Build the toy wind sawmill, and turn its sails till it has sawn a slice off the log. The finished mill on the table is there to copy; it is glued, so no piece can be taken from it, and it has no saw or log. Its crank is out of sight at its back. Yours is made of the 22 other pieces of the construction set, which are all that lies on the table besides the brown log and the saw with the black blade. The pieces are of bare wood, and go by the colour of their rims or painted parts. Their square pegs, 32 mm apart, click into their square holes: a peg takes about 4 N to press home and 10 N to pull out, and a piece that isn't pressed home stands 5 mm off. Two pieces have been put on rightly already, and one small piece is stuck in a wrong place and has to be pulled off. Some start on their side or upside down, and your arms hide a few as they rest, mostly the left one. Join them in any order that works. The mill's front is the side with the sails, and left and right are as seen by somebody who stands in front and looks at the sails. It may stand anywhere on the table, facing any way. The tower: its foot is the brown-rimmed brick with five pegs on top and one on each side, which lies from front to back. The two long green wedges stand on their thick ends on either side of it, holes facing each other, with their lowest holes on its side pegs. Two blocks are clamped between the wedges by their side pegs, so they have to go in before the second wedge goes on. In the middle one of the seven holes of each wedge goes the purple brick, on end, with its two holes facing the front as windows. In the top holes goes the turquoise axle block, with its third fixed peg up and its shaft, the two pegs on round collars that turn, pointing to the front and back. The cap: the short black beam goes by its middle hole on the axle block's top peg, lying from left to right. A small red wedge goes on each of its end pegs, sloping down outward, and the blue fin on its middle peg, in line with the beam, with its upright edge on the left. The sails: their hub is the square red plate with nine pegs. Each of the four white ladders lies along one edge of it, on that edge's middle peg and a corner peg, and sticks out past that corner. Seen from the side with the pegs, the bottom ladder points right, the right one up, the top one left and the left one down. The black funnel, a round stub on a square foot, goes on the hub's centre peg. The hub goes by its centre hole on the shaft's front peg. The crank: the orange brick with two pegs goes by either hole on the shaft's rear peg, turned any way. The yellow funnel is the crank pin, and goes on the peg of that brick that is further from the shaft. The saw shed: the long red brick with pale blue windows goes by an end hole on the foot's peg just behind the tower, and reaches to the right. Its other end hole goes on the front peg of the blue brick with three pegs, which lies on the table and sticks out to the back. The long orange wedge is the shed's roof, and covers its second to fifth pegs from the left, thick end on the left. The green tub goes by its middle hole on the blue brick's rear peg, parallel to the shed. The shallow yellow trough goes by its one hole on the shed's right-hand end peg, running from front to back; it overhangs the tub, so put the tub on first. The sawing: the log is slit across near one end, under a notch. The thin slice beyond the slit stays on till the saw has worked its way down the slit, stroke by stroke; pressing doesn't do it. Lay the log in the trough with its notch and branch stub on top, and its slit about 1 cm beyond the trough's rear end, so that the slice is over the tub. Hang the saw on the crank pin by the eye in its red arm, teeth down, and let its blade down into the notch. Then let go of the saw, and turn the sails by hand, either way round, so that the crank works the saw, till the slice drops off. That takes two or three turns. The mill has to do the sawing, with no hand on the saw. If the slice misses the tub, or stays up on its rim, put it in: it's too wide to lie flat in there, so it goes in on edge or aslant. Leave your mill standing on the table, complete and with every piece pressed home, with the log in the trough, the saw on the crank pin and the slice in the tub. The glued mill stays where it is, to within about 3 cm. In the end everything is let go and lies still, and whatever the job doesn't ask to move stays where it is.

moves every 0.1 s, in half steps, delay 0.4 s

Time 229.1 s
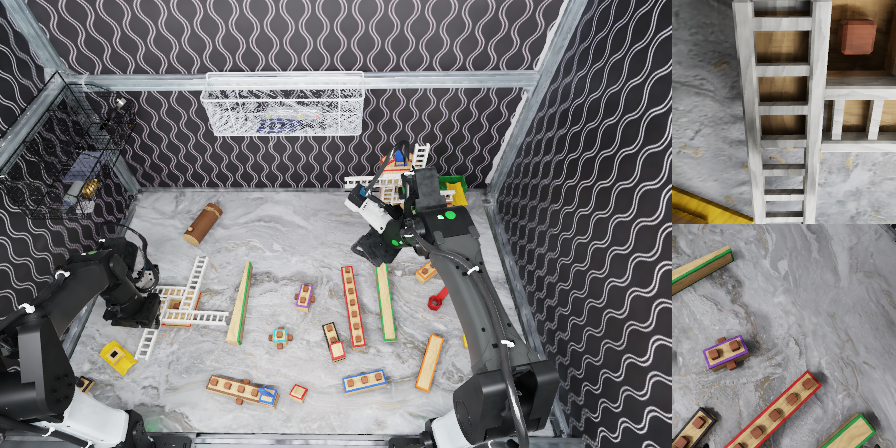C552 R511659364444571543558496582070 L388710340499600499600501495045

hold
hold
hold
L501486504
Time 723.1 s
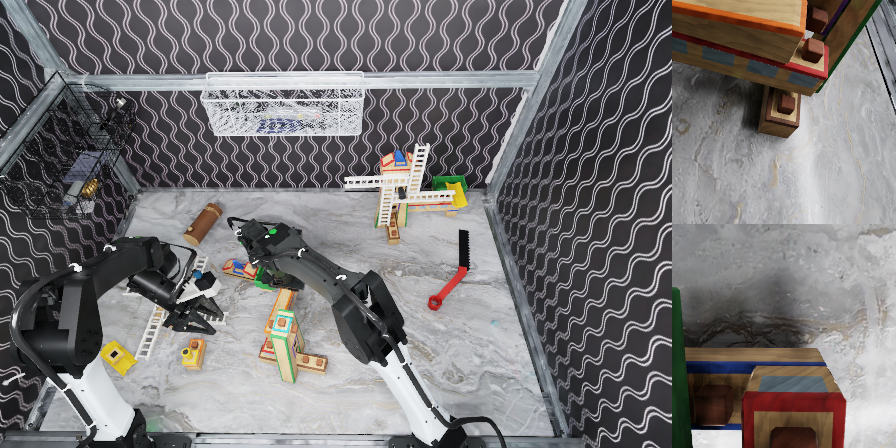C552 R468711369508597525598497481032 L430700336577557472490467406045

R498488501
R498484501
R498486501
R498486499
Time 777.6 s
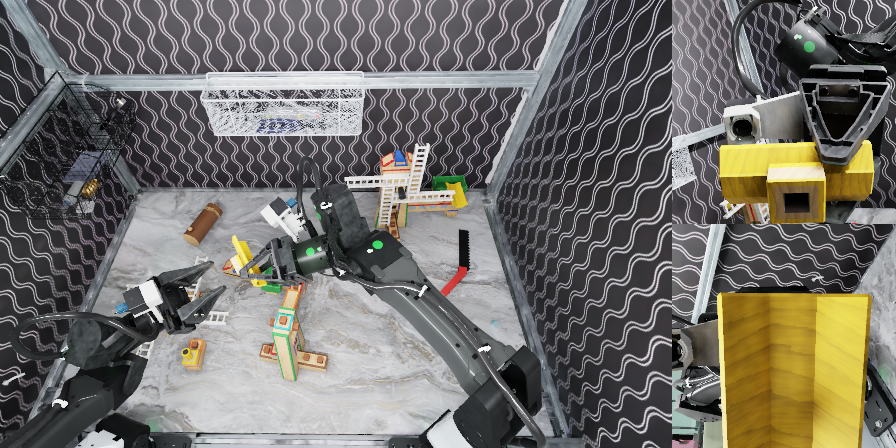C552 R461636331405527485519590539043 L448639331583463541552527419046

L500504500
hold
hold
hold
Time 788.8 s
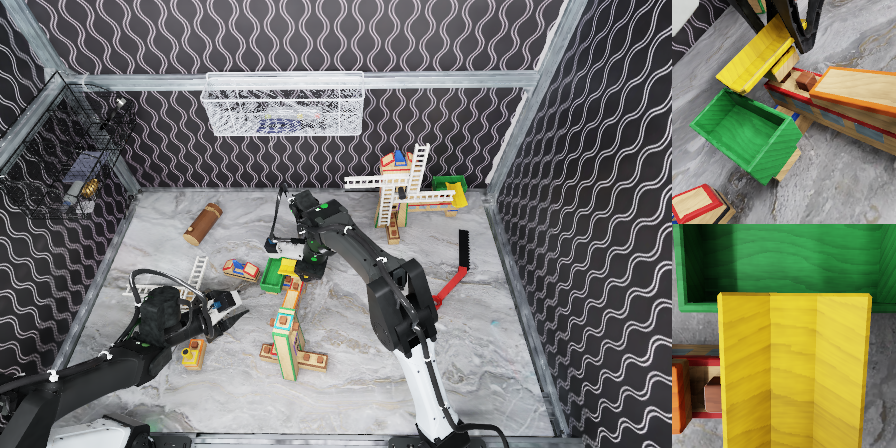C552 R479706370473596506517499599043 L443701349570539560547538420046

R500516500
R500512500
R500510500
R500510500
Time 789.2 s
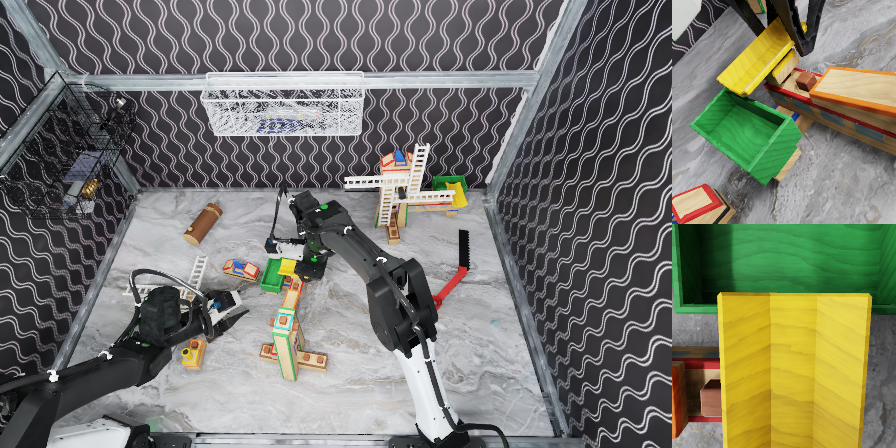C552 R479707371472596506517498599043 L443701349570539560547538420046

R500510500
R500510500
R500510500
R500508500
R500508500
R500508500
R500506500
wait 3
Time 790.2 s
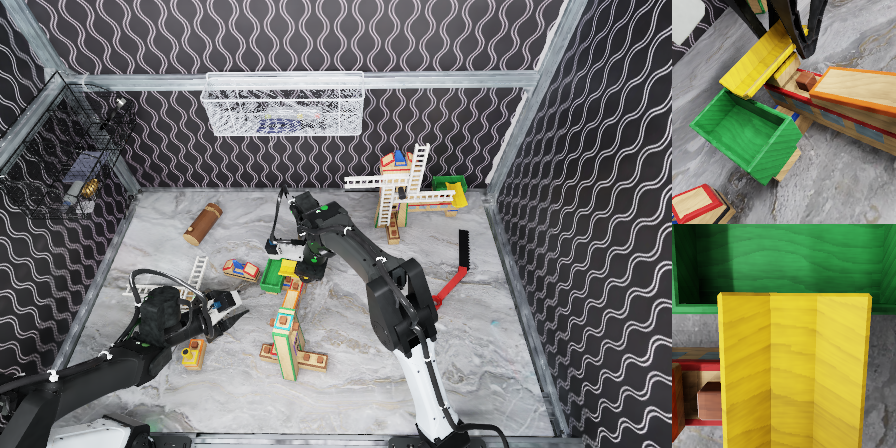C552 R479707371472596506517498599043 L443701349570539560547538420046

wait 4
R502506499
R503508497
R503510497499500498490
R505514495
R506514493497500497490
R508518494495500495490
R508518492495500495490
R508520492495500495490
R508520492495500495490
R511522490494500492490
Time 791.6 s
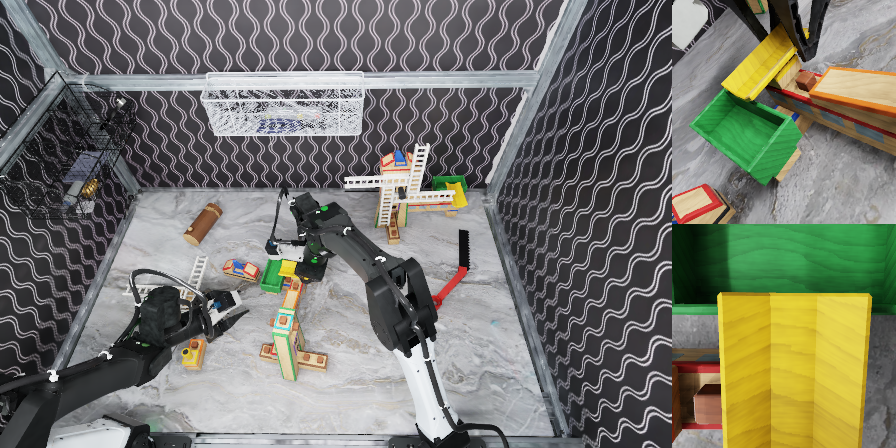C552 R479708371472596506517499599043 L443701349570539560547538420046

R511526489494500492490
R513526489494500492490
R511524490494500492490
R511524490494500492490
R511524490494500492490
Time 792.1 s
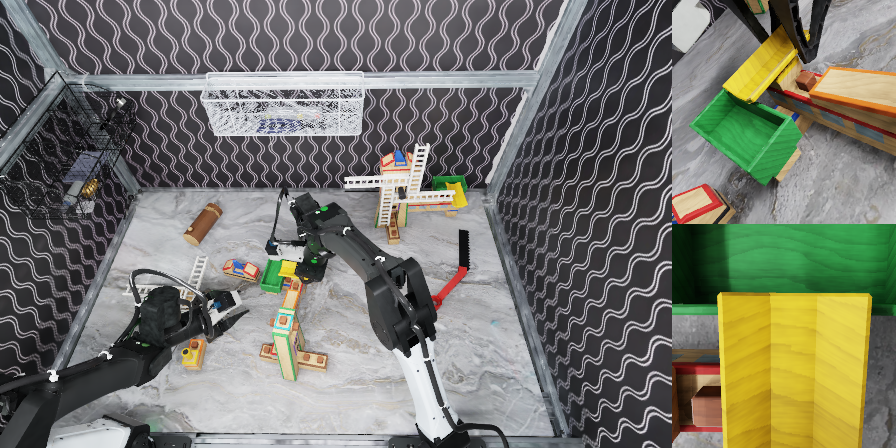C552 R479709371473596506517499599043 L443701349570539560547538420046

R511524490494500492490
R511524490494500492490
R511524490496500493490
R511522490496500493490
R511522490496500493490
R513522491496500493490
R513524491494500492490
R513522491496500493490
R511522490496500493490
R511522490496500493490
R508518492495500495490
R507512496497500495490
R505508497499500498490
R501504498500500500490
hold
R501504498
R501504498498500499515
R501504496498500499515
R501504498498500499514
R500490500
R497478503505500503500
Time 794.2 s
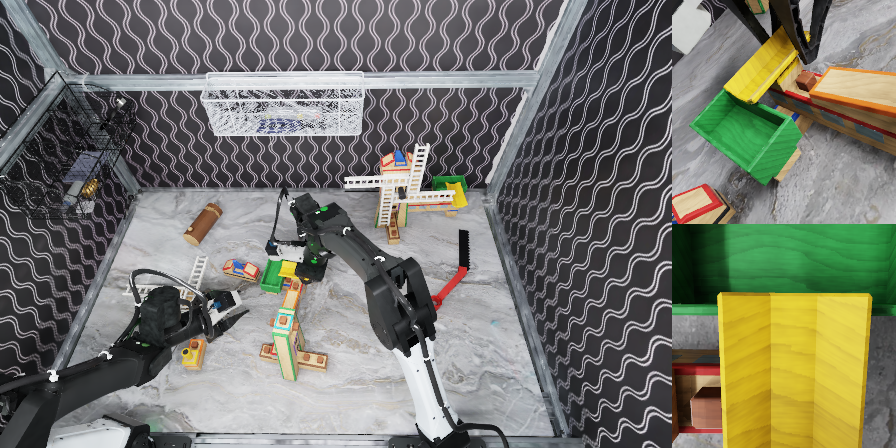C552 R479709371473596505517499599043 L443701349570539560547538420046

R497476503505500503500
R499472504505500503500
R501466502
R501462502
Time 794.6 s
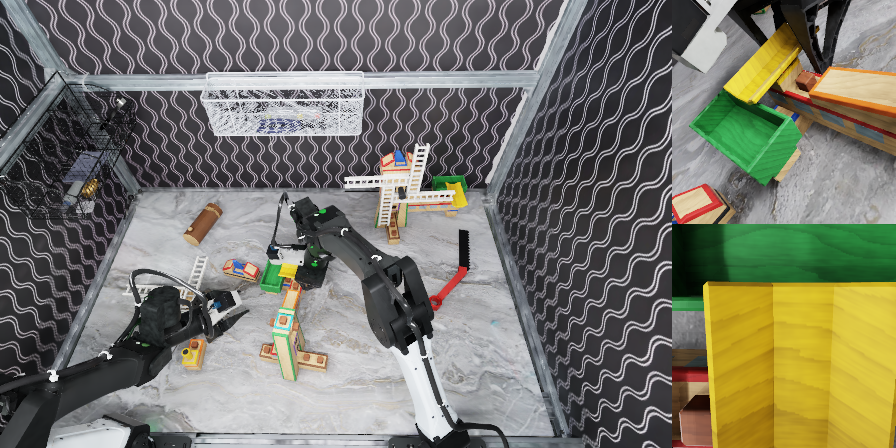C552 R479713370475597502517502599057 L443701349570539560547538420046

R504456501
R506450502505500503500
R505444503505500503500
R505438505507500504500
R506434508509500505500
R509434505507500504500
R510434503507500504500
R511430505507500504500
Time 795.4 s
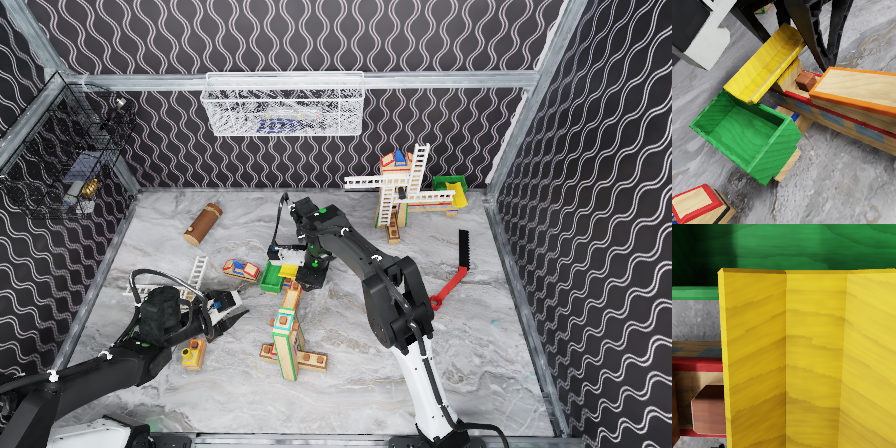C552 R480712369475597501517503599057 L443701349570539560547538420046

R511424505509500505500
R509434506509500505500
R507444504507498504500
R506456502507498504500
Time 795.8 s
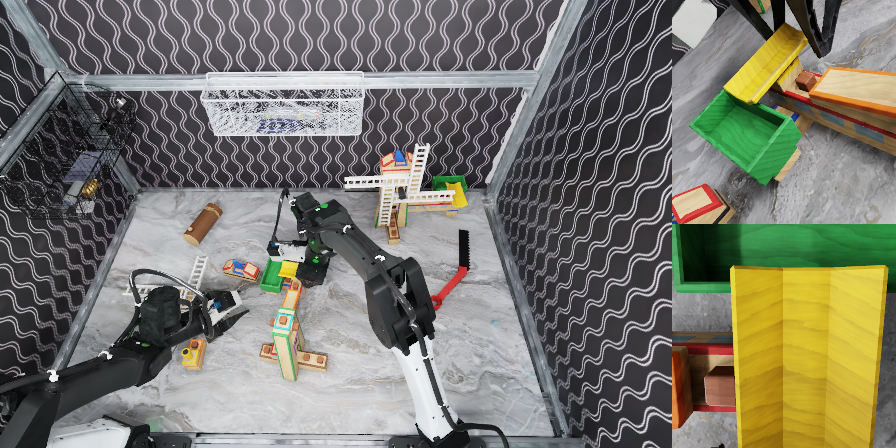C552 R480708369475597501517503598057 L443701349570539560547538420046

R505462503505498503500
R503464503505500503500
R503464503507500504500
R501468504507500504500
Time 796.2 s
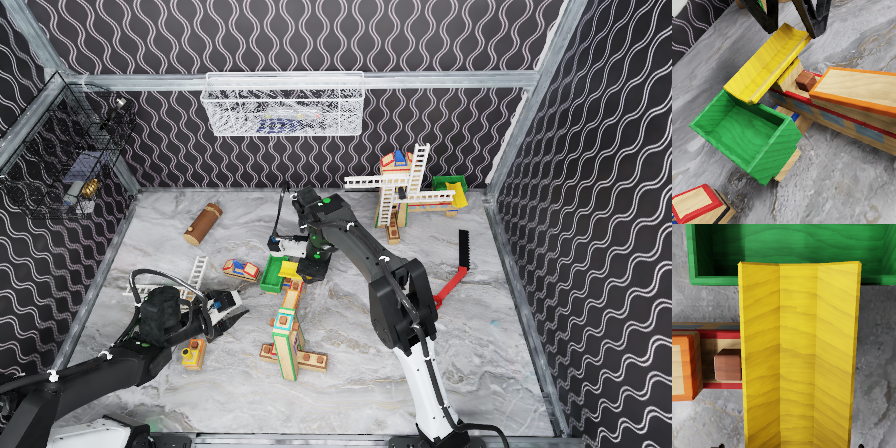C552 R481703369475597502517502598057 L443701349570539560547538420046

R501474504505500503500
R501486502
R499500502
R501506498
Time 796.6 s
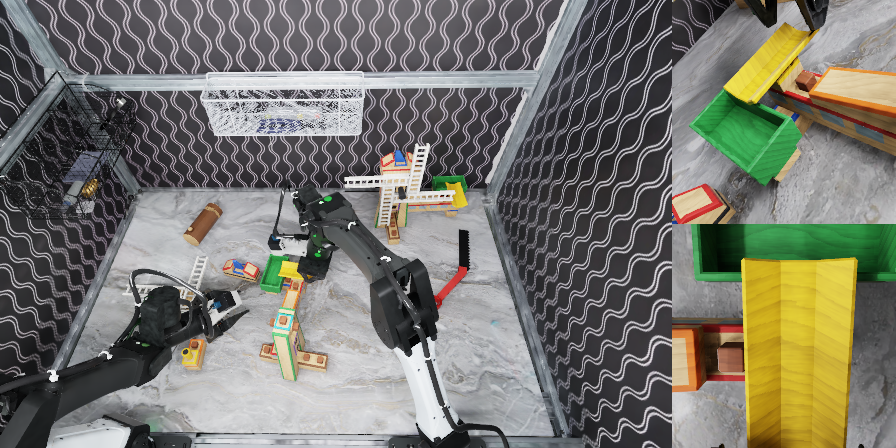C552 R482701369474597503517501599057 L443701349570539560547538420046

R498506499
R498506499
R498506499
R498506499
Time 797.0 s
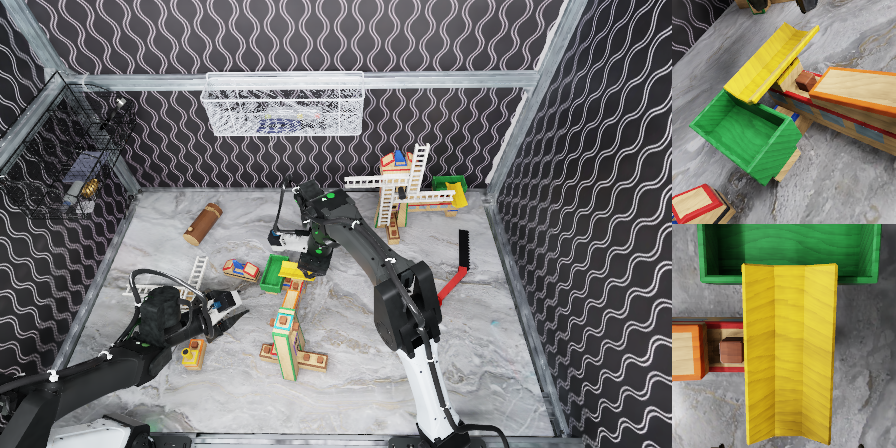C552 R482698370473596505517499599057 L443701349570539560547538420046

R498506499
R498506499
R498506499
R498506499
R509484496500504500500 L494490507499502504500
R520462493500508500500 L490480516498502508500
R540444484502518501500 L489476541493506517500
R556424476505528503500 L490478560492508523500
R565414472509534505500 L491492564486510527500
R571420465510538503500 L489516557479512532500
R569436465508540502500 L485526550477514533500
R570454463504540499500 L483524549477514533500
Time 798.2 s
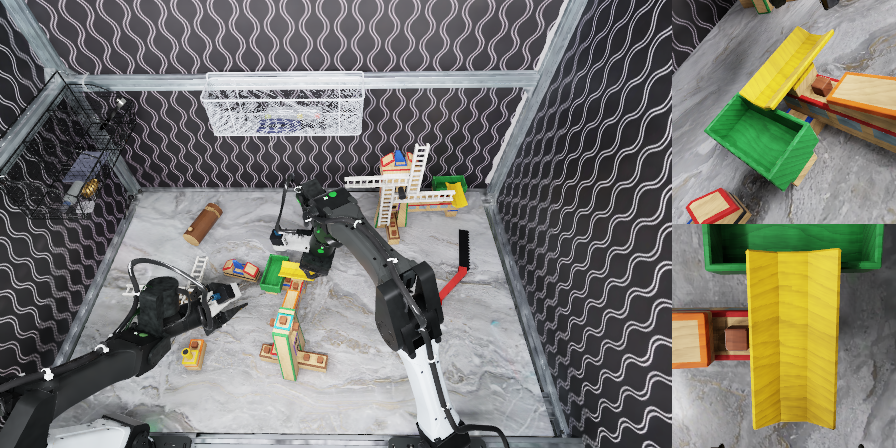C552 R483697369474596504518501598057 L442698352569541560546538420046

R571462461504542501500 L479524548475516533500
R573464459506542502500 L476526543475518533500
R569466460506542502500 L474530536473518530500
R569466460510542503500 L470534527471522530500
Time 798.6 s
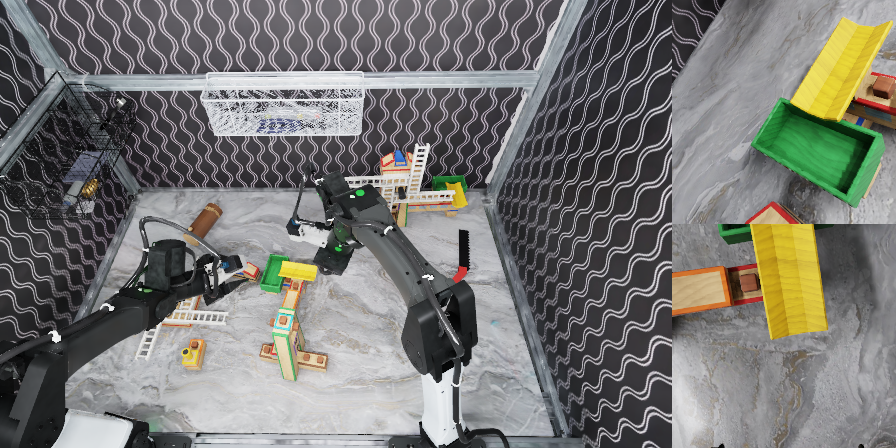C552 R494682363472595514535497593057 L442693368565552555537541417046

R567470458509544505500 L469536523469524529500
R565480459508540502500 L469534516470524527500
R565484459509542505500 L467536508468526527500
R564490455511544505500 L463538498466528526500
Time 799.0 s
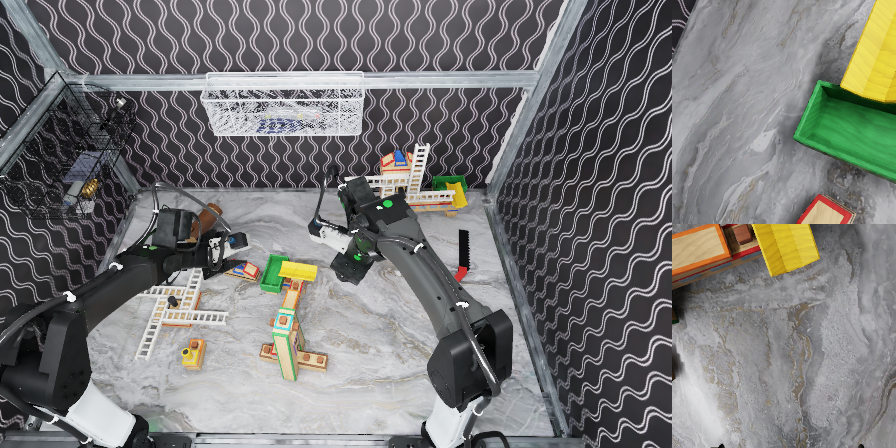C552 R504676355474594520552496585057 L439693379561564546525539412046

R558498460509542505500 L465536493467526522500
R558498460511544505500 L459540483463526521500
R558500460511546507500 L457542474461530521500
R553508464509540506500 L462538471464526517500
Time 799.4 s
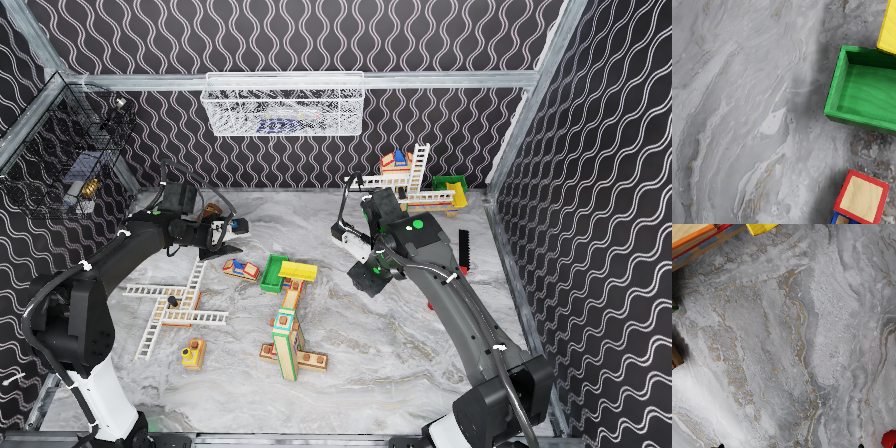C552 R513672347476593528567495574057 L436694388557574534511534407046

R554510463511542507500 L459542460461530514500
R551514464511542507500 L460542448460530512500
R546520469509538506500 L463534451462528511500
R540516475509536505500 L467536444465526507500
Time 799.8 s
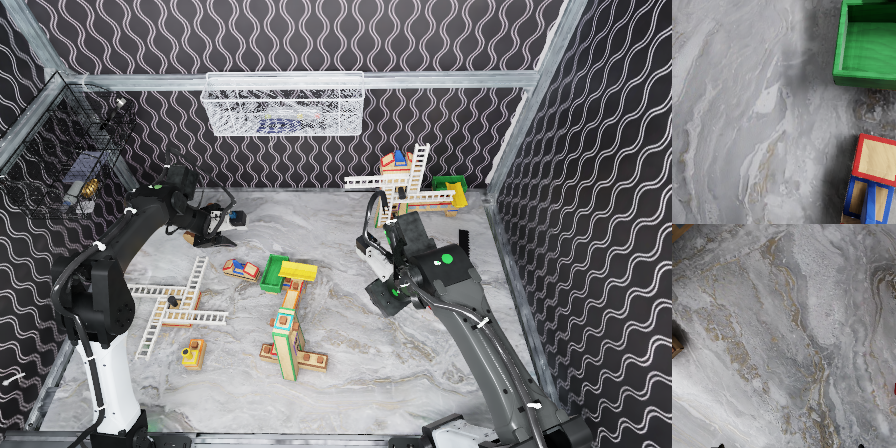C552 R522671338478591535580495560057 L431696394554582521497526403046

R533518484509532505500 L475534439465522505500
R530518489509528505500 L481530441468520504500
R526516495508526502500 L484528450472516505500
R520510501508522502500 L489528456476512504500
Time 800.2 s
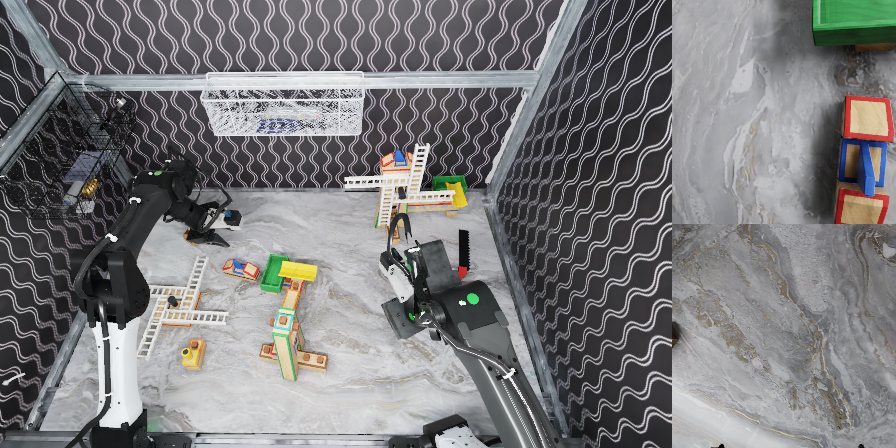C552 R528672330481589542589497546057 L427699395552585507485517403046

R517510505508518502500 L494528459479508503500
R515512504506516502500 L500528463481504503500
R515510504506516500500 L502534463481502501500
R515508506508514500500 L503536466483502502500
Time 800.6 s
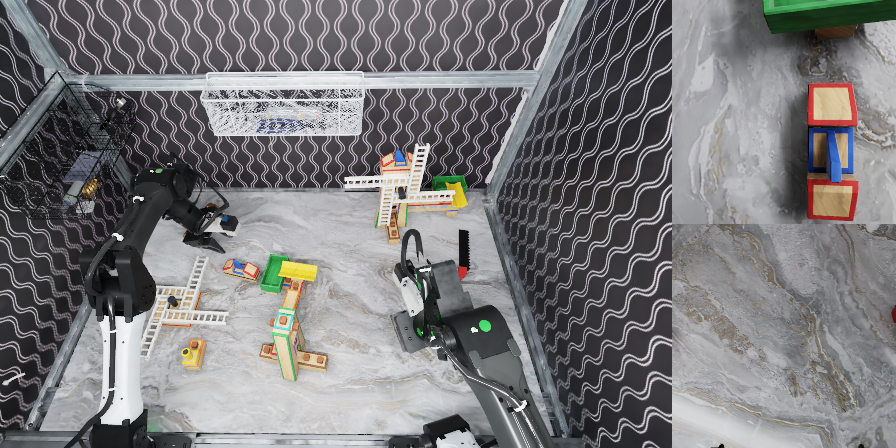C552 R532674325483587545593499536057 L425702392551586496476510403046

R515510506506514500500 L503526472487502503500
R512508509506512500500 L504510478491502502500
R509504513506510500500 L501502480491502502500
R508504515505508497500 L502502476489502501500
